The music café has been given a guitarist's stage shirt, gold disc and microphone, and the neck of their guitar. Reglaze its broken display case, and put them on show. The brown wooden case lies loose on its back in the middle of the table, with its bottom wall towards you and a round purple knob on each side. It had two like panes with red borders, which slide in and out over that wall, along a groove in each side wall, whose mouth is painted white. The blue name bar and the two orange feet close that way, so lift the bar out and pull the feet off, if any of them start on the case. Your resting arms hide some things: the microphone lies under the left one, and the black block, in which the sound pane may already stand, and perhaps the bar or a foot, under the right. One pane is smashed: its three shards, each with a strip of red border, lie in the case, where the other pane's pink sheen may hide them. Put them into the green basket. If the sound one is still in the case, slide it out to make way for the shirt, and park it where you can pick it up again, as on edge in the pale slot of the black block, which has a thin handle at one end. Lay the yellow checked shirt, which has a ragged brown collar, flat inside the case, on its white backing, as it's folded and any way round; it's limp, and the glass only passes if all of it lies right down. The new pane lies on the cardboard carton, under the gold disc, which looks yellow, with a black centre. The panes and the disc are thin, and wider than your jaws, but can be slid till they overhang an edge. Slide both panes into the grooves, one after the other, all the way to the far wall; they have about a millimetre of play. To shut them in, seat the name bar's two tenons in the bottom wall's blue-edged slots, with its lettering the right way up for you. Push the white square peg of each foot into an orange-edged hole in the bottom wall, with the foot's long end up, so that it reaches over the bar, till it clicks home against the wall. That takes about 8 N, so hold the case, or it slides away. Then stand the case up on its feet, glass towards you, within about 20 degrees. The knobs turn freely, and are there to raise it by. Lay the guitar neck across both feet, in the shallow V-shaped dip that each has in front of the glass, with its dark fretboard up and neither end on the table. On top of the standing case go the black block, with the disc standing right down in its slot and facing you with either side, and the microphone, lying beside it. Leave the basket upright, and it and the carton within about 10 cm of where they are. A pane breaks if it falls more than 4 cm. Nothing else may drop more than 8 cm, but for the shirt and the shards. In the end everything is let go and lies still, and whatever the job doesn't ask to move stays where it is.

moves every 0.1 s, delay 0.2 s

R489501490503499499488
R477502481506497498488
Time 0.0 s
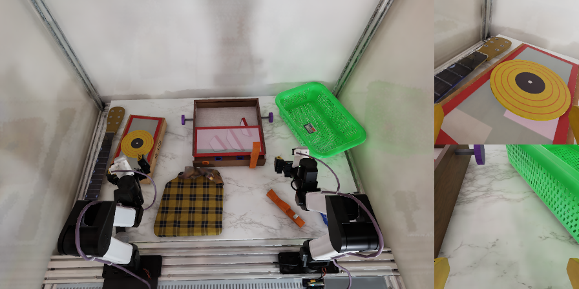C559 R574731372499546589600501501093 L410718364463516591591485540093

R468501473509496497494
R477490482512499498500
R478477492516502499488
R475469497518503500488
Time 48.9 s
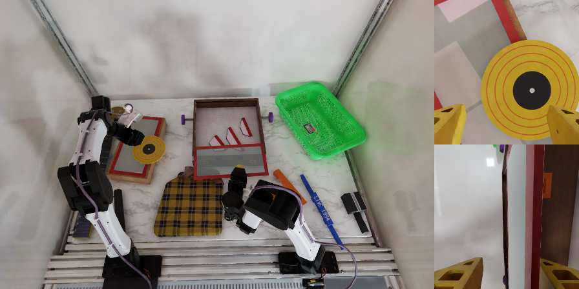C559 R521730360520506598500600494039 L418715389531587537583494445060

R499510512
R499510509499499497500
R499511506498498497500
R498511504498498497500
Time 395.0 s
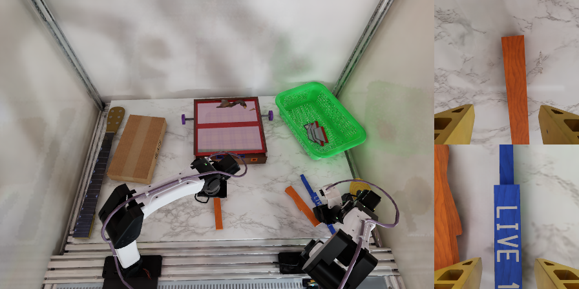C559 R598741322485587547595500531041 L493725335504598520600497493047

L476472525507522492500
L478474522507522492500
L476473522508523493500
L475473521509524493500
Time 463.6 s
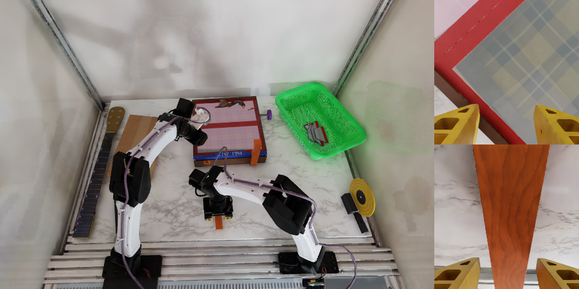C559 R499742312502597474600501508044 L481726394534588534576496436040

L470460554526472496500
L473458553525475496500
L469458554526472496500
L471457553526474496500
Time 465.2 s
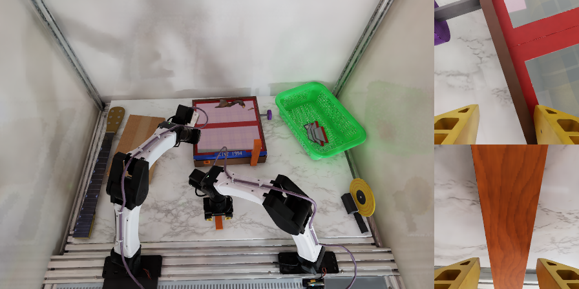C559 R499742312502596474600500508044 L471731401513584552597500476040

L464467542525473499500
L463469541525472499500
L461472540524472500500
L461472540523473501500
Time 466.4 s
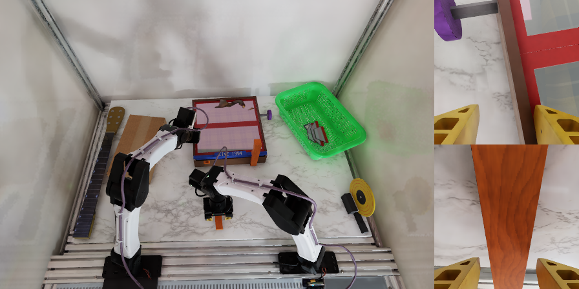C559 R499742312502596474600500508044 L470731402509582557599498487040

L464472538521480503500
L465472537521481504500
L467472535519484504500
L470473532518485505500
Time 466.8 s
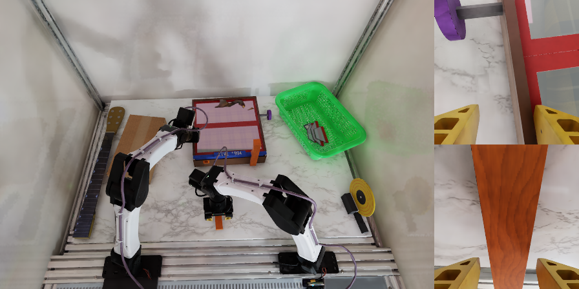C559 R499742312502596474600500508044 L469731403508580559600496492040

L471473531517486505500
L474474529517487505500
L478475527516489505500
L482477524515491505500
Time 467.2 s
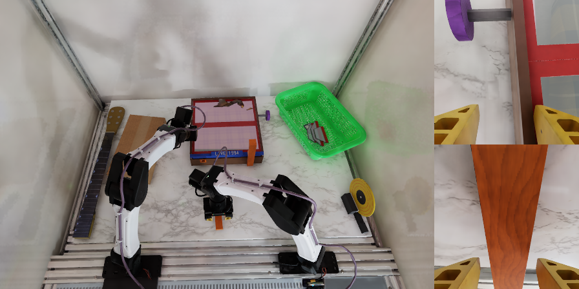C559 R499742312502596474600500508044 L466730405505579561600497496040

L495480518512495502500
L514483512510501499500
L521486508508503498500
L520489505506504497500
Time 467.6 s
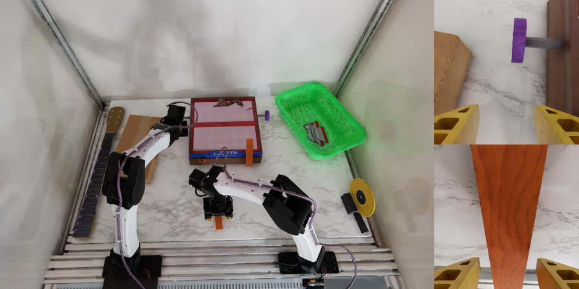C559 R499742312502596474600500508044 L455727410491573568599504509040

L514493503503503498500
L506496502501502498500
L501498501
L501498501
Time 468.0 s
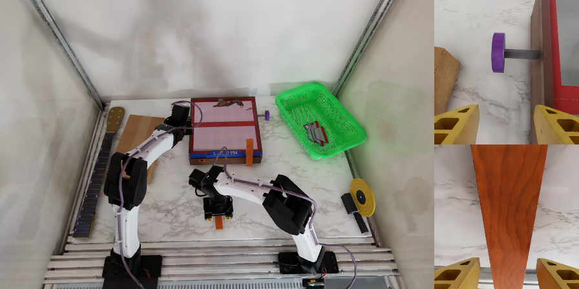C559 R499742312502596474600500508044 L460725412493570571600502507040

L501498501
R499500500500500500473 L500501510501504498500
R499500500500500500473 L500503518502506497500
R500500500500500500484 L496507526502507497500
R500500500500500500491 L490512531502506498500
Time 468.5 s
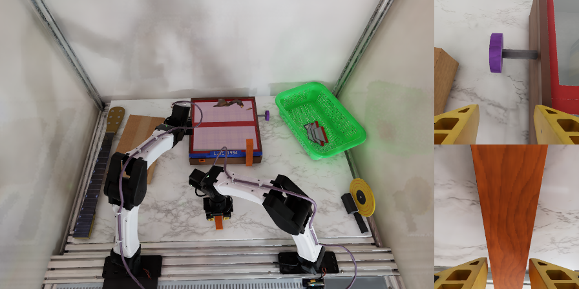C559 R499742312502596474600500508025 L461724412496570572600500505040

R504499497498500498491 L489523529499504500500
R508498494497500497491 L491530524497504501500
R508482495498500496490 L497529519497503501500
R509468495498500496490 L499526515497503501500
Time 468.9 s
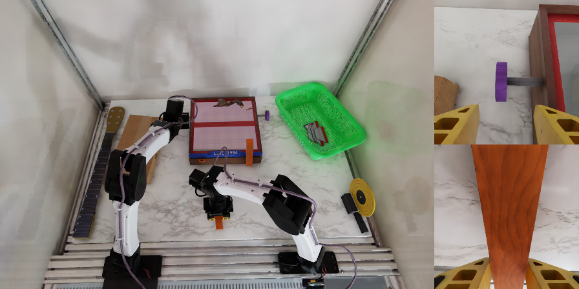C559 R499742312502596474600500508025 L457724420499567574600498503040

R509456495498500496490 L499523514498502501500
R496453509506500503490 L498519511
R487454519512500509490 L496518507
R487464525519500512490 L496516505
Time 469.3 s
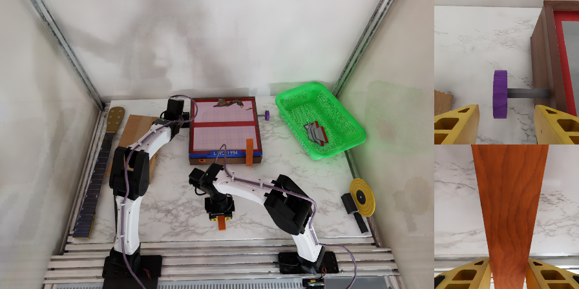C559 R502736311507595471600495508025 L458728424500567574600498502040

R489472529524500513490 L496515505
R490481532528500513490 L497516504
R490488536530501513490 L497516504
R487491538532502512490 L497515503
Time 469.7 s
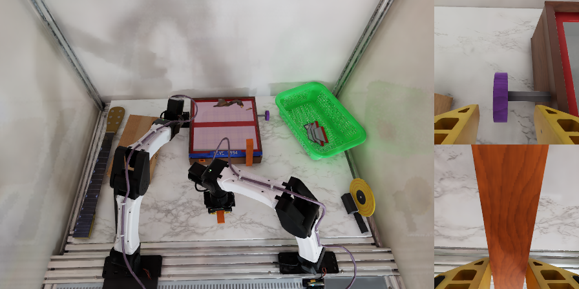C559 R502729316502599486600499509025 L457728424500567574600499501040

R483491540534502513490 L498509502
R480488541535502513490 L500502502
R479485542536503514490 L502500500
R477483543537504514490
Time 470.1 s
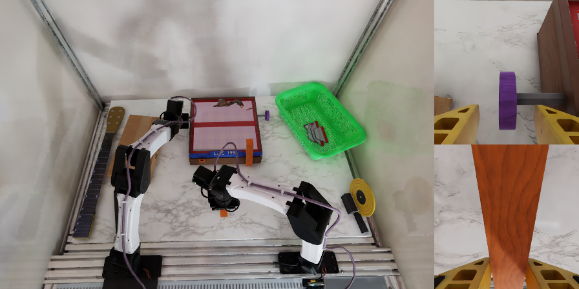C559 R504732323500600510600499509025 L456732425500569573600499501040

R476481543537504514490
R474479542538504515490
R473477542538504515490
R471474541538504515490
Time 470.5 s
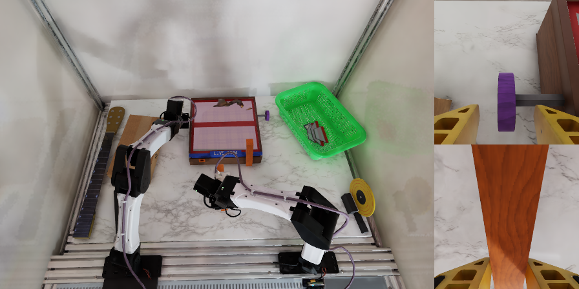C559 R504735329499595532600498509025 L456732425500569573600499501040

R468471542539504516490
R466469542539503515490
R465471540539503514490
R464473540538503512490
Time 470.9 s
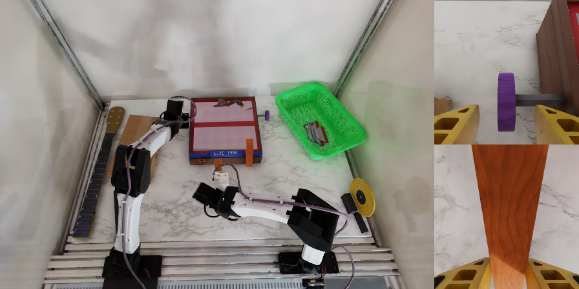C559 R501735337496580560600499508025 L456732425500569573600499501040

R464476538537503510490
R466476537537503508490
R466473537537503508490
R467470538538505508490
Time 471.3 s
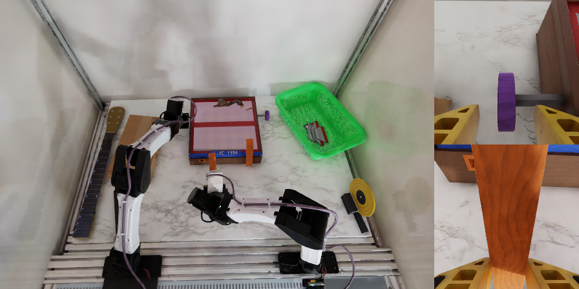C559 R494735345494560579600499508025 L456732425500569573600499501040

R469467538538506509490
R473469536534507509490
R476468534530507511490
R480470528522506512490
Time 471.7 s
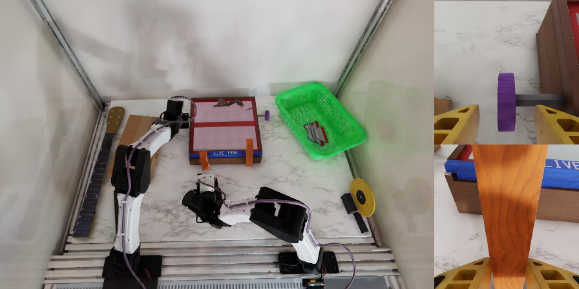C559 R488738353496540591599492508025 L456732425500569573600499501040

R484475522515504512490
R490479518511503511490
R491482515509503511490
R492484514508502510490
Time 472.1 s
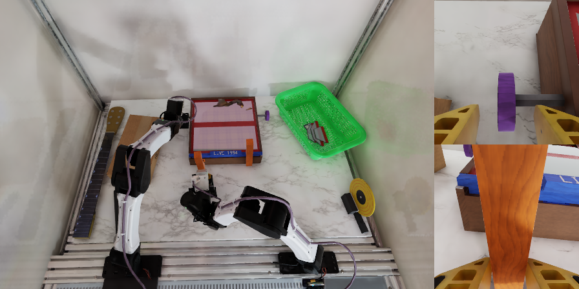C559 R484739358497527596599490506025 L456732425500569573600499501040

R492487513507502510490
R493490513506502509490
R494492513505502508490
R494495513505502507490
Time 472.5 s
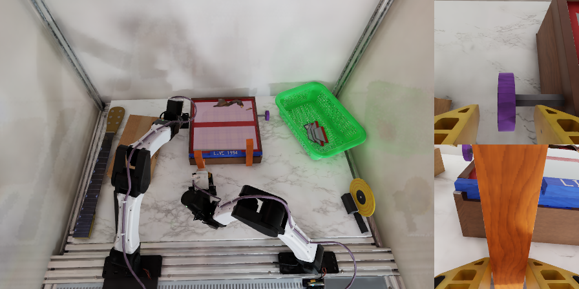C559 R484739360498525597600491505025 L456732425500569573600499501040

R495495511504501507490
R495495510504501506490
R495495509504501506490
R495495509504501506490
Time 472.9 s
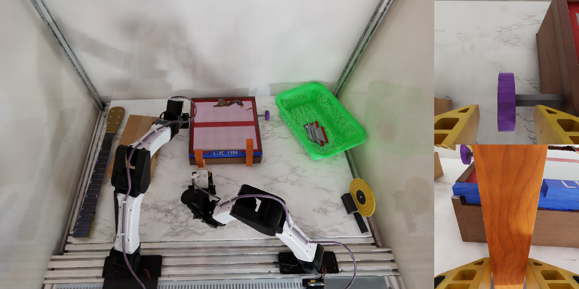C559 R483739361498523597600493504025 L456732425500569573600499501040

R495495508503501506490
R495495508503500505490
R496495507503500505490
R496495505502499504490
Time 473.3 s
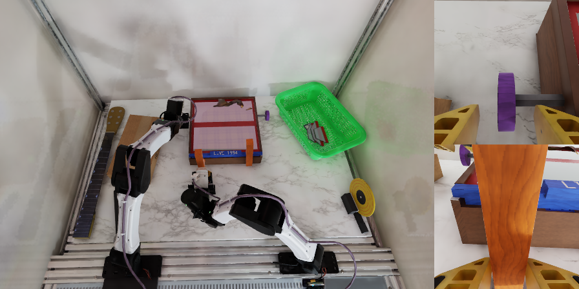C559 R483739362499523597600494503025 L456732425500569573600499501040

R496495502502499504490
R495495501501499503490
R495495500
R496495500
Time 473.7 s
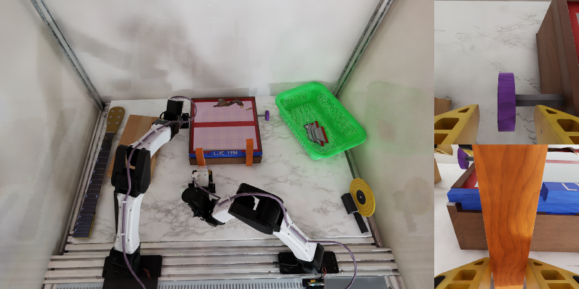C559 R483739363499521598600495502025 L456732425500569573600499501040

R497495500
R498495499
R498495499
R498495500
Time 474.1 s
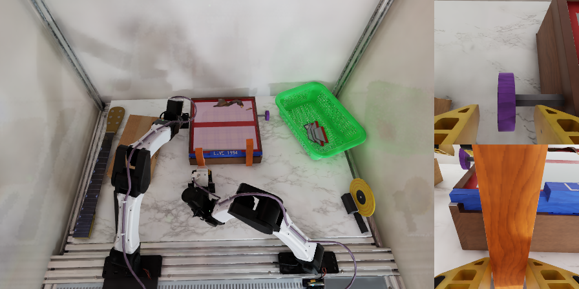C559 R483739363498521598600496503025 L456732425500569573600499501040

R498496500
R498496500
R499496499
R499496499
R500497500
R501497500
R501497500
R500497500
R501497500
R501497500
R501497500 L500500500500500500467
R501498500 L500500500500500500467
R501498500 L500500500500500500484
